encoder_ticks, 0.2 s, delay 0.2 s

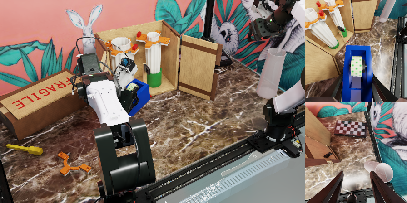R joints -23 57 74 -71 -8 -10, 223 -372 273, 59 -11 -80, -18 -98 0, 63. L joints -11 55 48 -43 38 41, 227 149 202, 37 -71 -60, -90 -43 -5, 56. Camera -474 480 797, 67 -40 -62, -51 -86 0
1789,2691,2895,1241,1959,1934,63,1925,2675,2599,1557,2481,2511,56

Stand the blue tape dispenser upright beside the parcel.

1789,2691,2895,1241,1959,1934,64,1833,2761,2486,1810,2414,2452,41
